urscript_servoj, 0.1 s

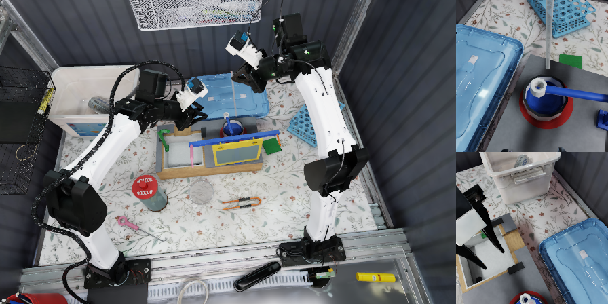R joints 11 113 134 -70 -42 -36, 438 -111 351, 35 74 -57, 90 -44 -3, 4. L joints -26 108 99 -36 34 30, 414 -1 236, 28 -76 -59, -94 -34 0, 30. Camera -91 -49 923, 46 -3 -89, -10 -99 -2
servoj([0.1919, 1.9697, 2.3323, -1.2250, -0.7266, -0.6346]) # right
rq_move(243) # right
servoj([-0.4500, 1.8924, 1.7299, -0.6365, 0.5985, 0.5217]) # left
rq_move(173) # left

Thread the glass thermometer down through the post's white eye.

servoj([0.2074, 1.9425, 2.3333, -1.1281, -0.7595, -0.5852]) # right
rq_move(255) # right
rq_move(172) # left
